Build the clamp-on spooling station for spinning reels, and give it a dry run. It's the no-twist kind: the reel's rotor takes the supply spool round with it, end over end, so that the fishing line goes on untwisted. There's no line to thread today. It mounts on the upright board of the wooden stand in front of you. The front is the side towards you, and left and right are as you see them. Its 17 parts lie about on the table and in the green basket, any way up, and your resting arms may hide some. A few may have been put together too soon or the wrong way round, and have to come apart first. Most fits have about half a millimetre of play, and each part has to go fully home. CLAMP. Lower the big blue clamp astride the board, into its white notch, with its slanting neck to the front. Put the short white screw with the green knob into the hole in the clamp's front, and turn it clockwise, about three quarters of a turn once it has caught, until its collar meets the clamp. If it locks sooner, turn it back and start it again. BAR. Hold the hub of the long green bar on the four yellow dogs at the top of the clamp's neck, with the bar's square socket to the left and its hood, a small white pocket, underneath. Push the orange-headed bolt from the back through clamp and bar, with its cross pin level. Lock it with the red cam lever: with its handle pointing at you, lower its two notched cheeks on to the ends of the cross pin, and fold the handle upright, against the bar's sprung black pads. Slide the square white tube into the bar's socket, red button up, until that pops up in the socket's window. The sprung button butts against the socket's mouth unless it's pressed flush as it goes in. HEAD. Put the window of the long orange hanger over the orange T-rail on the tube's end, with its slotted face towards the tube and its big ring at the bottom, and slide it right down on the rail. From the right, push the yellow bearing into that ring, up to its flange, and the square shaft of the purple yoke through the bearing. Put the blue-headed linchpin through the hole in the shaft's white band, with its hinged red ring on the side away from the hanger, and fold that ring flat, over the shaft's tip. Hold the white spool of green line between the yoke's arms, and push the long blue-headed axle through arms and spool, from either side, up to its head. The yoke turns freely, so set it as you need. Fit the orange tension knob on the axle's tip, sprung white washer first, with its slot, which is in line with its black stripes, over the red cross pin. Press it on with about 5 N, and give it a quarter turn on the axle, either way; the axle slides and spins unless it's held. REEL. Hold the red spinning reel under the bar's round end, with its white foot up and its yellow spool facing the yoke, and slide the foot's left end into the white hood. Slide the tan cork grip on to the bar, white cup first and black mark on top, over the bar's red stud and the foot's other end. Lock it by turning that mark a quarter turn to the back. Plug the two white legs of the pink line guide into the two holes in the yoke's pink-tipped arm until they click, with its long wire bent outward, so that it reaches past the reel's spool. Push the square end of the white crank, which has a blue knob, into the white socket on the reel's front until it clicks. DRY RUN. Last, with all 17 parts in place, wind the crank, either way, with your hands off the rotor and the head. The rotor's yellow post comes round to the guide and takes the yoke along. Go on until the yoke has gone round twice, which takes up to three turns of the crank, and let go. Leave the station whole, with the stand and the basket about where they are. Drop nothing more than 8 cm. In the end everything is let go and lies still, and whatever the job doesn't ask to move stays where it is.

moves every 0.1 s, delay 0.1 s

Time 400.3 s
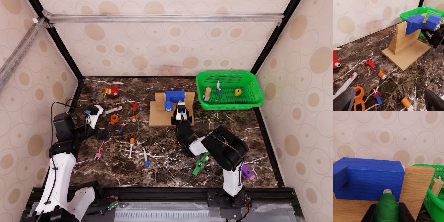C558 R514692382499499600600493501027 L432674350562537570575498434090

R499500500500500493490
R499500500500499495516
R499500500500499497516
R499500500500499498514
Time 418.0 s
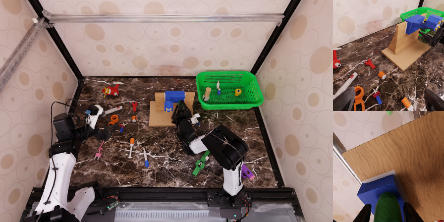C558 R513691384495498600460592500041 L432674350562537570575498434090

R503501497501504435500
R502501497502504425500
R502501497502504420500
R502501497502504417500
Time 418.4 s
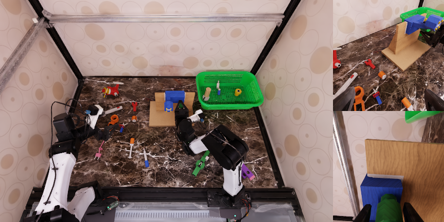C558 R514691384496498600522598503041 L432674350562537570575498434090

R502501497502504415500
R502501497502504414500
R501501497501503437460
R502500498501503460460
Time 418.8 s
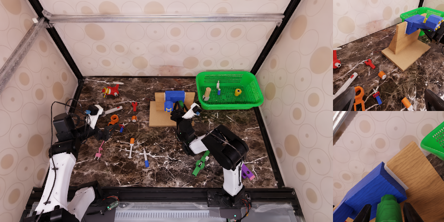C558 R514691384497498600578563504035 L432674350562537570575498434090

R501500498500502479472
R501500498500501488472
R501500498500501493472
R501500498500501495490
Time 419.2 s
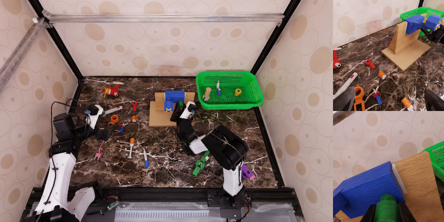C558 R514691384497498600590543504029 L432674350562537570575498434090

R501500498499501497490
R501500498
R501500498
hold
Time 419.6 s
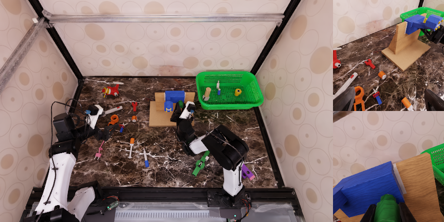C558 R514691384497499600592539504029 L432674350562537570575498434090

hold
hold
hold
hold
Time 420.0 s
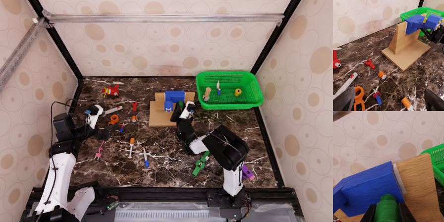C558 R514691384497499600592539503029 L432674350562537570575498434090

R501500499500500524490
R501500501499500548490
R501500502498499567490
R501500504498499578490
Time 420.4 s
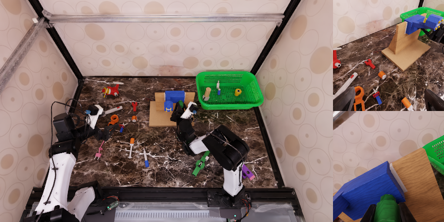C558 R514691384497499600581558503028 L432674350562537570575498434090

R501500505498498583490
R500500506498498586490
R500501507498498587490
R500500509498498587490
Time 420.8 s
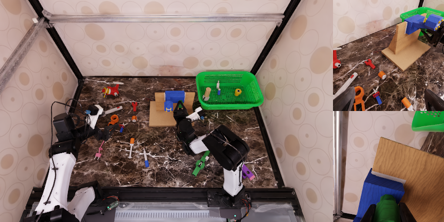C558 R514691384497499600518598501028 L432674350562537570575498434090

R499500508499498564490
R499500509500499542490
R500500500500500500490
R500500500500500500490
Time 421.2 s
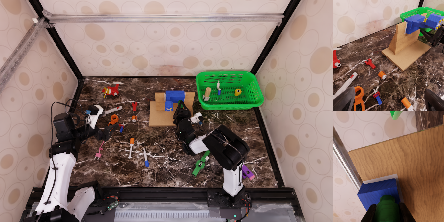C558 R514691384498500600472596500027 L432674350562537570575498434090

hold
R502500501
R502500501
R502500501500500501535
R502500501500500501535
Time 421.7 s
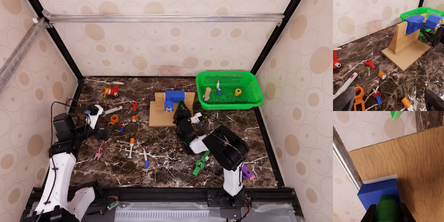C558 R515691384498500600472596500030 L432674350562537570575498434090

R502499500500501502529
R501498500
R500498494501500502500
R500498489
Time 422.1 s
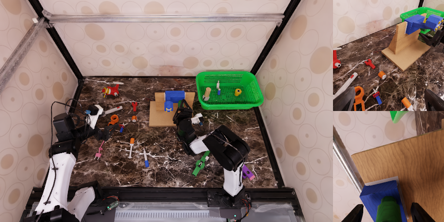C558 R516691384500500600471596500061 L432674350562537570575498434090

R499498490
R497497489
R496497490
R496499489
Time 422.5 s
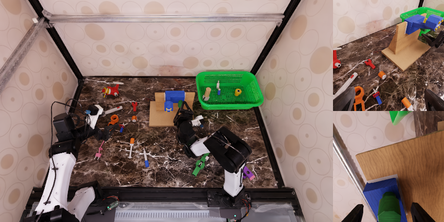C558 R516691380500500600471596500061 L432674350562537570575498434090

R496498492
R497498493
R496498493501498500500
R496499492
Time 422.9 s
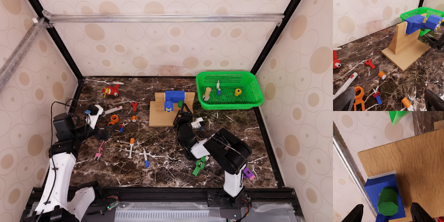C558 R516692378500500600471596500061 L432674350562537570575498434090

R496499492
R496499495
R496499497
R496498499
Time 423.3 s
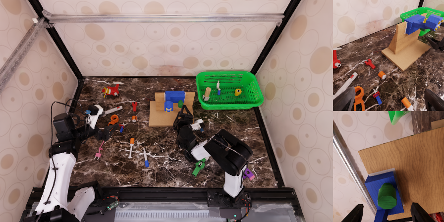C558 R516692376500500600471596500061 L432674350562537570575498434090

R496499499
R496499499
R496499500
R497500500
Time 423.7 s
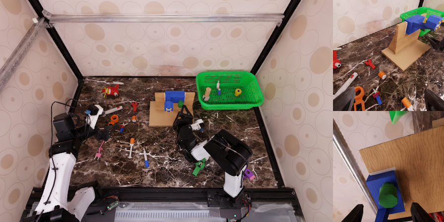C558 R516691375499500600471596500061 L432674350562537570575498434090

R498501500
R498501500
R498501500
R499502500
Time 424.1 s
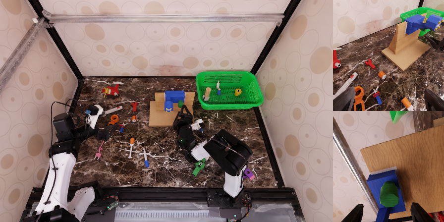C558 R516691375499499600471596501061 L432674350562537570575498434090

R499502500
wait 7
R501504498497500496493 L490499489496500500500
R503507496495500492493 L479499478491500501500
R504508495494501491495 L478497475490501501500
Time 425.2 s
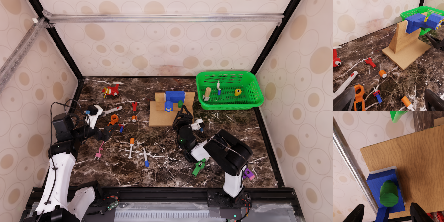C558 R515692375499501600473596499055 L428674349559539570578496437090

R505506494494501490500 L478490480494501501500
R505503494495501490500 L477490484495500501500
R506504493494501490500 L470486489497496501500
R506504495495502492500 L481488492
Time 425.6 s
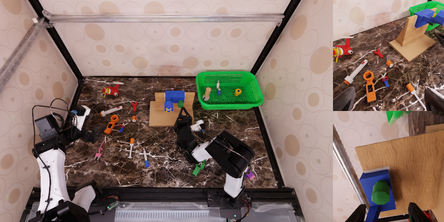C558 R516694373498505600481598494054 L418671346554544572581496441090

R509502492495502490500 L481489492500498501500
R512501490494503488500 L476489492499497501500
R515499487494504486500 L465485493500494502500
R512497490495504489500 L477488494500497501500
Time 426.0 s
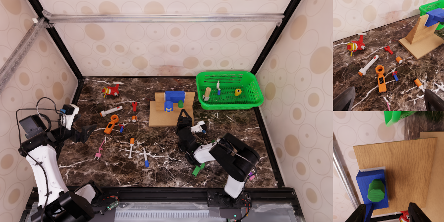C558 R517695371498510599490599490054 L408667345547546575585499448090

R516497485493504485500 L494494494
R520496479491504481500 L505498495500503498500
R522489474491504478500 L507497497500503497500
R521484473492504477500 L505496498501503497500
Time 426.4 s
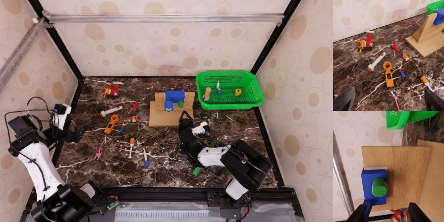C558 R519692366499515599502599485054 L403666344543548576587500451090

R514485476492503476500 L505496499501502497500
R507487478491502475500 L504496499501502498500
R498493481491500475500 L503496499
R490494483492498476500 L502497499
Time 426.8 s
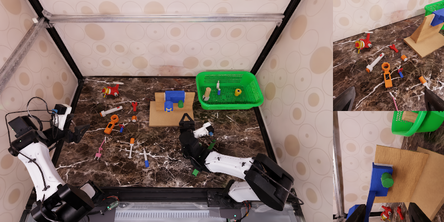C558 R520685358500520598520596480054 L404666344545547576586499450090

R483505484491496476500 L501498500
R479514484490495475500
R486513490493497480500
R484517492492497480500
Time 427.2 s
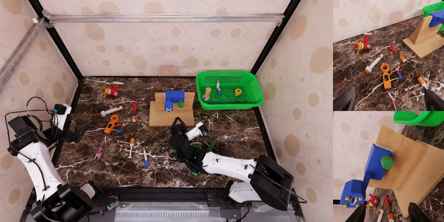C558 R511686353496528596541588476054 L404665343546546576586499449090

R481517492492496479500
R481510494494497483500
R479512493494496483500
R478515492493495481500
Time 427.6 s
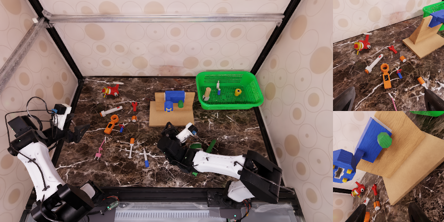C558 R502692350494537593557578473054 L404665343546546576586499449090

R481513493493495484500
R477514492492494483500
R476516491491493481500
R478514492493494483500
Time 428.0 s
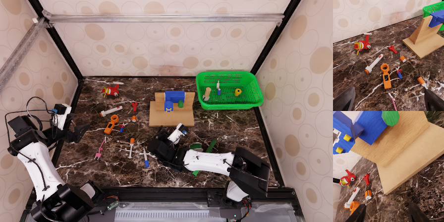C558 R494696347492544589569567473054 L404665343546546576586499449090

R477517490492493481500
R477518489491492479500
R482513493493494483500
R480515491492493482500
